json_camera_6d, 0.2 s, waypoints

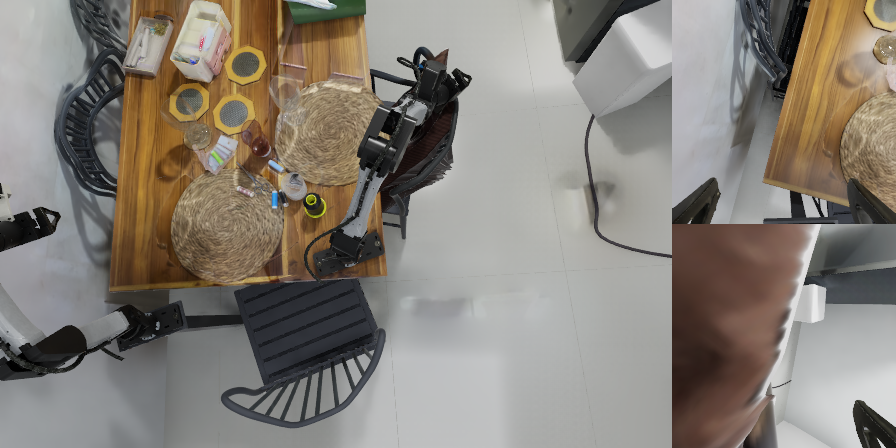R 369 -410 1225, 73 -36 58, 43 -40 -81, 92. L -706 -4 953, -4 -26 96, 95 -32 -4, 93. Camera 1160, -11 -21 -97
{"right": {"position": [0.369, -0.410, 1.225], "rotation": [-0.523, -0.841, 0.142, 0.432, -0.405, -0.806], "gripper": 0.092}, "left": {"position": [-0.706, -0.004, 0.953], "rotation": [-0.317, -0.912, -0.262, 0.948, -0.317, -0.042], "gripper": 0.093}}

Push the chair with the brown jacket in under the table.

{"right": {"position": [0.371, -0.410, 1.229], "rotation": [-0.528, -0.837, 0.143, 0.436, -0.412, -0.800], "gripper": 0.093}, "left": {"position": [-0.706, -0.004, 0.953], "rotation": [-0.317, -0.912, -0.262, 0.948, -0.317, -0.042], "gripper": 0.093}}
